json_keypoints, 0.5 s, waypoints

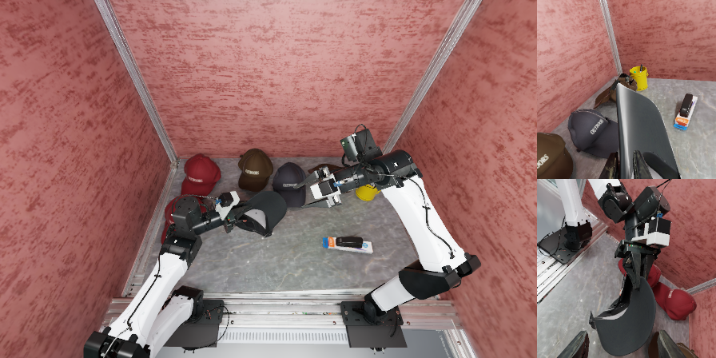R 214 -34 417, -12 89 -45, 78 36 51, 48. L 255 124 300, 50 -86 -10, -86 -48 -18, 10. Camera -117 60 890, 63 -1 -77, 1 -100 1
{"right": {"points": [227.6, -140.9, 470.6, 187.1, -46.6, 399.7, 240.2, -22.3, 434.2]}, "left": {"points": [195.6, 227.1, 311.9, 242.4, 116.6, 297.2, 268.0, 130.7, 302.5]}}

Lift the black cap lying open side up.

{"right": {"points": [227.4, -141.9, 471.1, 186.8, -47.6, 400.2, 240.3, -23.2, 434.9]}, "left": {"points": [172.9, 214.2, 334.5, 211.7, 100.5, 342.8, 226.7, 108.2, 353.5]}}
